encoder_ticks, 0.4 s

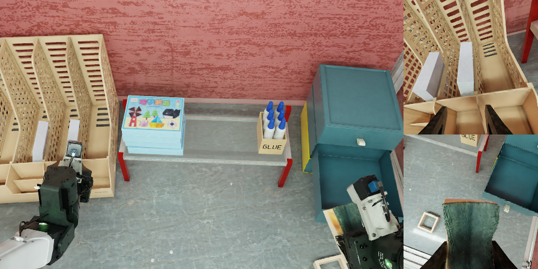R joints -7 59 79 -78 -15 -21, 222 -288 283, 53 18 -83, 32 -95 0, 47. L joints -10 92 40 27 -23 11, 441 291 126, 89 23 -40, 9 -94 -34, 48. Camera -22 -14 925, 58 -1 -82, 2 -100 2
1970,2721,2944,1158,1878,1806,47,1932,3097,2503,2357,1792,2176,48

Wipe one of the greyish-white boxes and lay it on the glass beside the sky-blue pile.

1970,2721,2944,1158,1878,1806,42,1931,3095,2518,2366,1797,2182,48
